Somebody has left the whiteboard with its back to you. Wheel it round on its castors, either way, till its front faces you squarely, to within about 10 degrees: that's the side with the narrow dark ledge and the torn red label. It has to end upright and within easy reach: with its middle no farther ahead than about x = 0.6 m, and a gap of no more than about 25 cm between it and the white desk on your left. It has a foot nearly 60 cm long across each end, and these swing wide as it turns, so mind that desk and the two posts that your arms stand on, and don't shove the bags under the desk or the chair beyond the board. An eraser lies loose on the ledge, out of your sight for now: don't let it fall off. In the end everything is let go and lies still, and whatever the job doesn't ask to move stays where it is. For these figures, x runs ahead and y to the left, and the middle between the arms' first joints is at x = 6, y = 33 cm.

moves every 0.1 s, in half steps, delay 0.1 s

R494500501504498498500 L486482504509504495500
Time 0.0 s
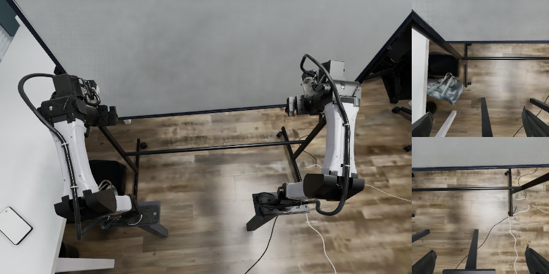C561 R586668373497589545600499507092 L410665362495587549600501509092

R487500500508496496500 L471464510518508491500
R476498498519492492500 L449426515537512489500
R468490492526492490500 L438394522554520490500
R466484485530494491500 L434374521567524497500
R467486486530494491500 L438368519572530504500
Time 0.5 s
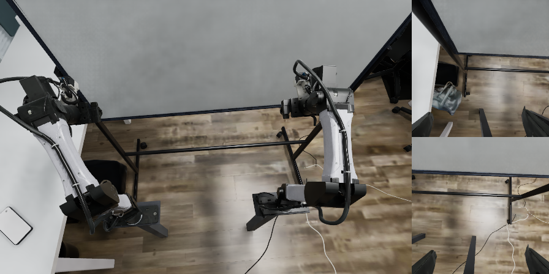C561 R582669374497585552599496513092 L397656363496578562599495512092

R470492486529496493500 L444374524571536508500
R470496486529496493500 L448378532570540513500
R471496484529498496500 L455392562568544511500
R474494484530498498500 L460404584566546507500
R477494484531500500500 L468416584560540502500
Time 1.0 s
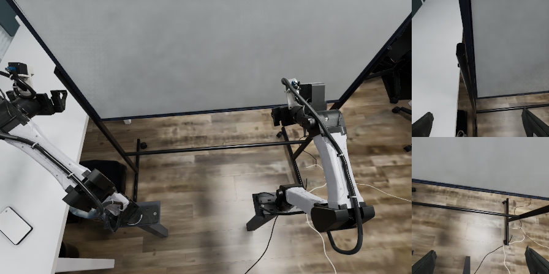C561 R573669373495572569597488520092 L377635371501544590600503498092

R477496484532500502500 L469424573552534496500
R478498480530500504500 L476434552543528488500
R480498481529500506500 L475448544532524482500
R480500481528500507500 L475464537526522477500
R481500482528500510500 L475470531522520476500
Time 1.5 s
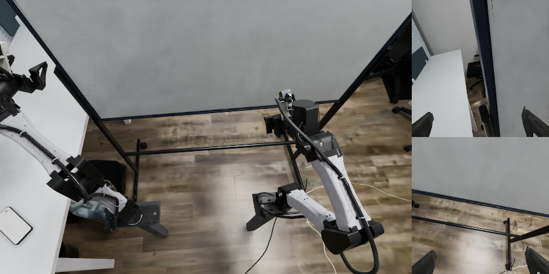C561 R566669370489555583596486523092 L367618387514508599597518484092

R482502481528500513500 L481476523517520473500
R484502479527500514500 L481484520514520470500
R484504479526498516500 L483494517509522466500
R485504480526500516500 L484502513506522464500
R485504480525498517500 L488510508503522461500
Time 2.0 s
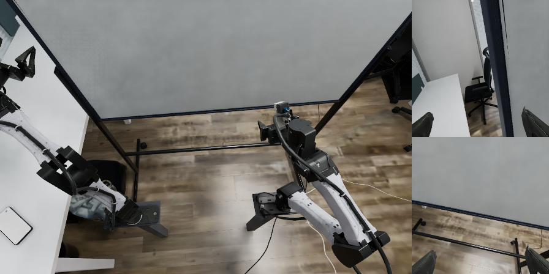C561 R560670366479535591596490526092 L363608392526486596595520477092

R488508480523498519500 L491514505500524459500
R492506481520500519500 L492518504494522459500
R494506482516500518500 L492524501492520460500
R497502487511502514500 L493524499489516466500
R501500493510504513500 L493522499490514471500
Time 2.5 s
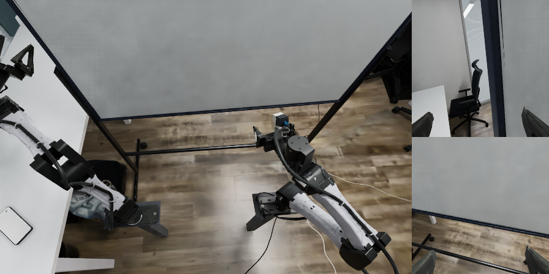C561 R556673362472519594595496530092 L364608392536476590593510466092

R504496495507504511500 L490518500492510478500
R507494498504504508500 L487518503493506484500
R507492498503504505500 L487518503493502487500
R507490498503504505500 L487514503493500492500
R507490498503504505500 L489512501495500496500
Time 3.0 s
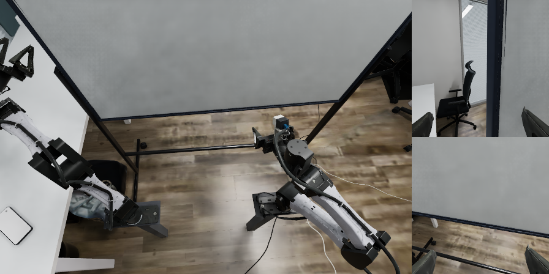C561 R555673361471516594596498529092 L364609392538474589592501461092

R504490498503502505500 L493508499
R504490498503502505500 L493508499
R504490498503502505500 L490508500
R504492498503502505500 L490508500
R504492498 L490508500
R504492498 L490508500
R504490498 L490508500
R504490498 L492506501
R504492498 L496504502
R504494498
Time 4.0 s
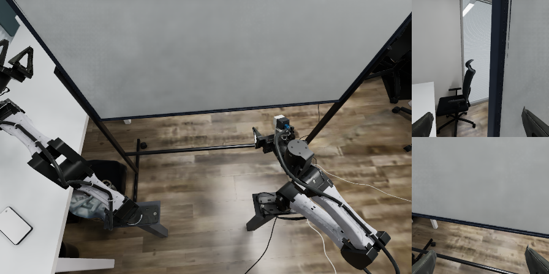C561 R555673361472515595596498529092 L363610392538475589592499461092

R504494498
R504494498
R503494500
R503494500
R503496500
R503496500
R503496500
R503496500
R503496500
R503496500
L533498519500516500500
L566498543500530500500
L586500559500542497500
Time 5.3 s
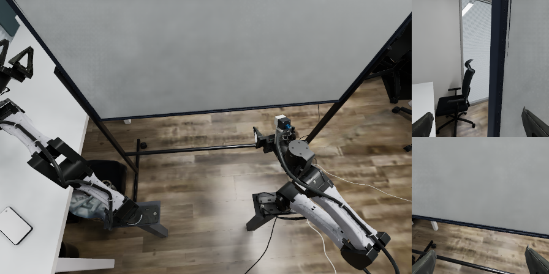C561 R556672361472514595596499528092 L365610393540475588591500458092

L596504565497550495500
L584506558492544491500
L572508551487538487500
L561502539489530491486
L554498529494524495486
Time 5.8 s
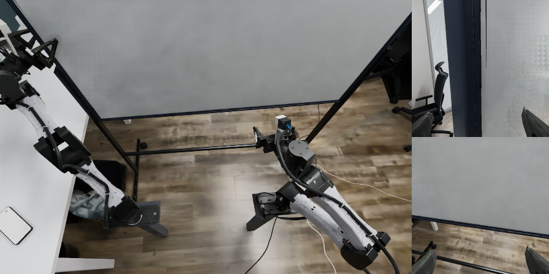C561 R556672361472514595596500528092 L381611406563475573576501435088

L539498516495516496481
L530500511497510497487
L528502510498506496487
L531502510501506496492
L541502507501508496491
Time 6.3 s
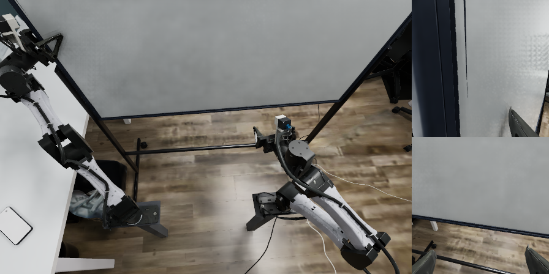C561 R556672361472514595596500528092 L386610407568476569571499429062

L552502506501510498492
L573502505500514497487
L591502505501518498488
L613502504501522498485
L624502503500524500486
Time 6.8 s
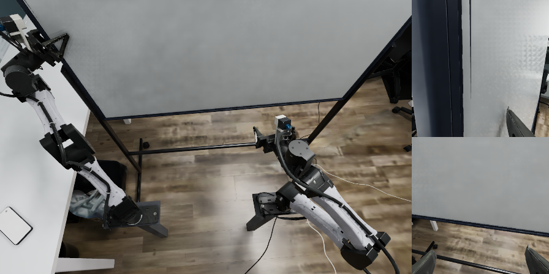C561 R556672361472514595596500528092 L393610407571475566568498427057

L629502499500526500485
L626502497500526500488
L617502495500522500487
L607500492500520500490
L587500491502516501491
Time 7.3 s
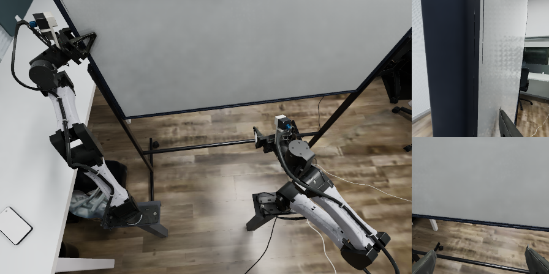C561 R556672361472514595596500528092 L416610408580475554556498417041

L573500492502512501493
L550498492500508500495
L538498492
L523498493
L519498492
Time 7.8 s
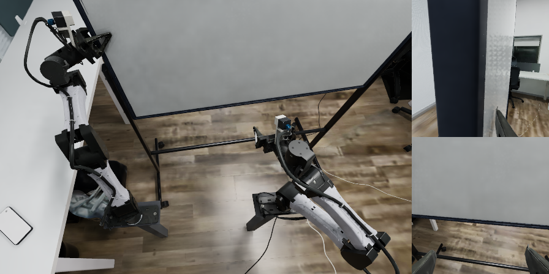C561 R556672361472514595596500528092 L427610407584476549550498413035

L516498493
L516498493
L516498493
L516498493
L516498493
L515498494
L515498494
L515498494
L514498496
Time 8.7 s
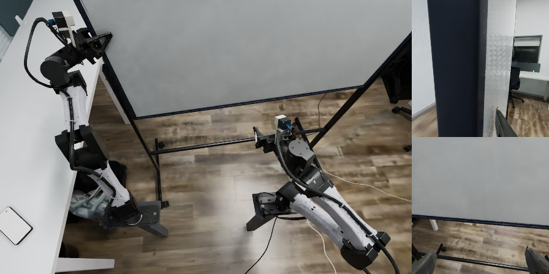C561 R556672361472514595596500528092 L427610407584476549550498414035

L520496501503502497492
L528494507504500498492
L527488511507492495485
L520482514511484493486
L510476516514472489466
L495470522517462485466
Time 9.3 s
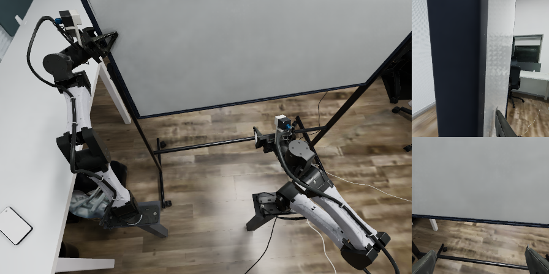C561 R556672361472514595596500528092 L432611408584476550551498414034

L485466531518448484467
L472462541519436482490
L459462547519422482490
L446464554519410482490
L437466552518404484490
